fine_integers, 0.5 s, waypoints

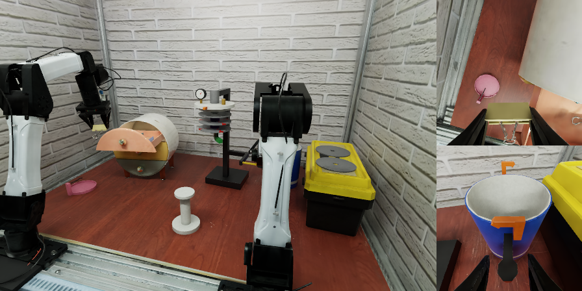R 473 -310 126, 88 -20 -42, -22 -98 0, 45. L 389 367 243, 23 6 -97, 35 -94 3, 50. Camera -350 -300 462, 92 24 -32, 25 -97 0
47295,-31004,12617,25359,-2839,16166,4490,38869,36669,24259,-30509,-5610,-3768,4988

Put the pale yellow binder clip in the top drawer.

47292,-31004,12594,25362,-2841,16153,4480,39941,32097,27293,-30826,-1228,-5792,4381
